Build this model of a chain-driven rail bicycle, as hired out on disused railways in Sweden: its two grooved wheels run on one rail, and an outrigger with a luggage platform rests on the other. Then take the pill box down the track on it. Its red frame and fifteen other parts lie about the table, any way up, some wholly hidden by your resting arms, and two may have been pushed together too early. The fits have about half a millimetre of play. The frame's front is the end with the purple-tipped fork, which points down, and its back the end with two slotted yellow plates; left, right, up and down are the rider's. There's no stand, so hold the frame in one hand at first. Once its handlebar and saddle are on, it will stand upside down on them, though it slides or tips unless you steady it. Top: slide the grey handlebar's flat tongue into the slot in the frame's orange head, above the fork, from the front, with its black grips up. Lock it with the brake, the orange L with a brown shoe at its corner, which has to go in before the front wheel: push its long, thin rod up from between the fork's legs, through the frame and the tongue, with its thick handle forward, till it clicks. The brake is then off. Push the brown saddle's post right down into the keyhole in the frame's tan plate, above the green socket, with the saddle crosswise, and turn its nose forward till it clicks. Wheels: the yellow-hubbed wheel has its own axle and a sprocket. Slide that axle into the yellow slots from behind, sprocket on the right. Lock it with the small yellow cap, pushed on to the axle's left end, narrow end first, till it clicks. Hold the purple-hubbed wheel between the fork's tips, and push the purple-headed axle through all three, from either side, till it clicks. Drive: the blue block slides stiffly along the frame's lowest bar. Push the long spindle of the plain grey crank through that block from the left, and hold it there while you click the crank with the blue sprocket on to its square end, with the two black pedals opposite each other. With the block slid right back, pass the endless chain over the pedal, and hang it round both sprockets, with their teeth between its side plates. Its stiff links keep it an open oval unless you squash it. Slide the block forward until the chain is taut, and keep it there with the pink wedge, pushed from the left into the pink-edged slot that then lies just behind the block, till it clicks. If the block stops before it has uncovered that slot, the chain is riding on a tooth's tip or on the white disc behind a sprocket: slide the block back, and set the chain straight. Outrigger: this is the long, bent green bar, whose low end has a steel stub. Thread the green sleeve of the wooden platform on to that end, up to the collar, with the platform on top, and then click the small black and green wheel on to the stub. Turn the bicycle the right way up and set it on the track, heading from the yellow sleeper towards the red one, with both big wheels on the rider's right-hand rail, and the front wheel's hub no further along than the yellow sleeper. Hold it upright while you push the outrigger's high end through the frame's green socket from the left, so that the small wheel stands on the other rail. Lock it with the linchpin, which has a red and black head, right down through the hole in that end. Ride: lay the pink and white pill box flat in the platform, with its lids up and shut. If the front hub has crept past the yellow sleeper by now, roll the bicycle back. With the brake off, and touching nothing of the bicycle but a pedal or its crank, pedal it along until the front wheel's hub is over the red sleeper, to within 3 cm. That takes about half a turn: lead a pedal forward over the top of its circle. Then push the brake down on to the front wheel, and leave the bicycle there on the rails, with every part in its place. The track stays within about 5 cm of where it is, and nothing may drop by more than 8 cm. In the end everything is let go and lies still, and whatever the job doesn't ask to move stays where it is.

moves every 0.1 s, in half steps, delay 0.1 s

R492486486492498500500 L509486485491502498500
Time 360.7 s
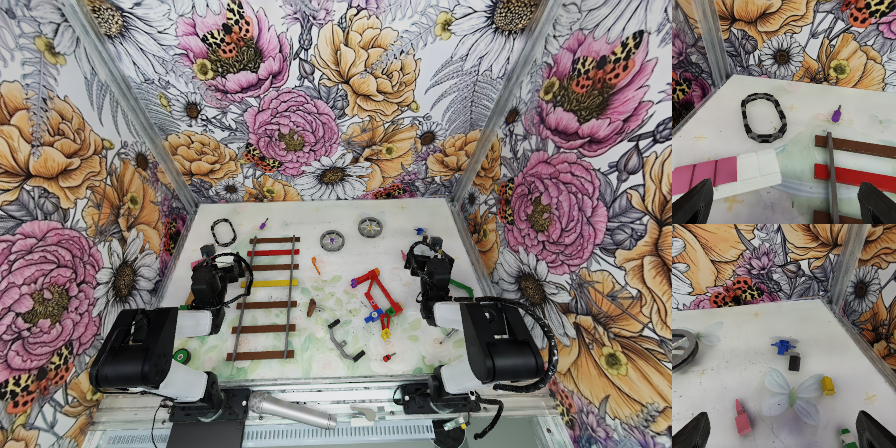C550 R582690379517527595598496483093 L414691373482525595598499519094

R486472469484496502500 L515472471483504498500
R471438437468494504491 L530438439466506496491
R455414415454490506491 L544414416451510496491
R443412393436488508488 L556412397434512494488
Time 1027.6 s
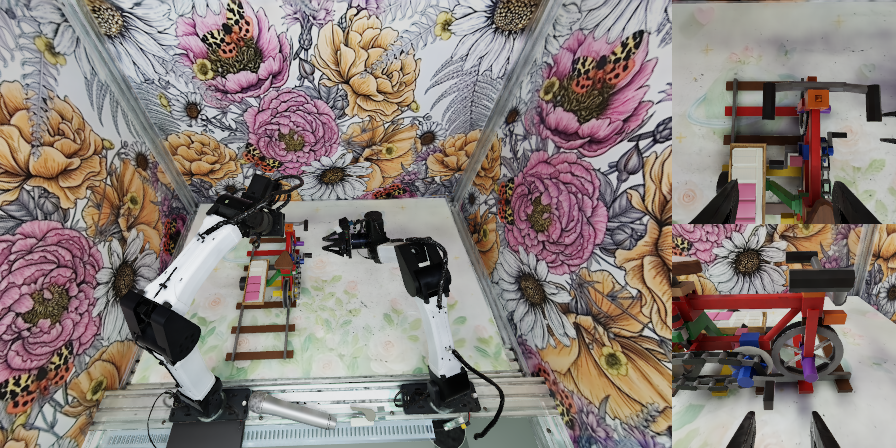C550 R495696388401511496497501600034 L458660377497585552600502502060

hold
hold
hold
hold
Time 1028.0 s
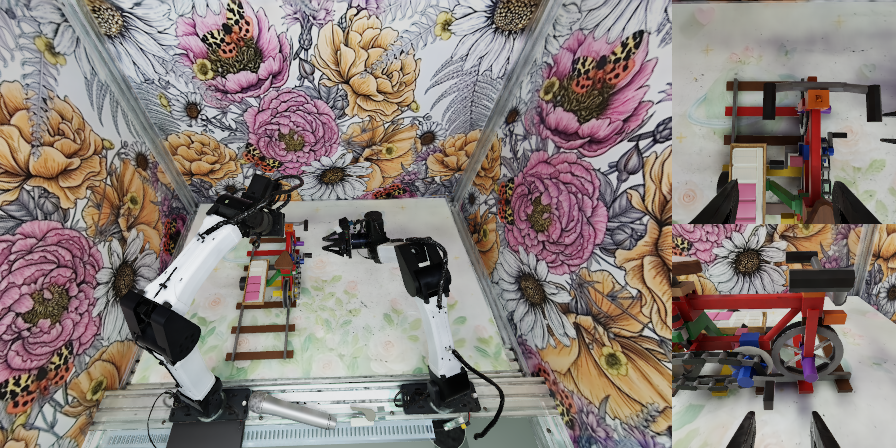C550 R495696388401511496497501600034 L458660377497585552600503502060

done
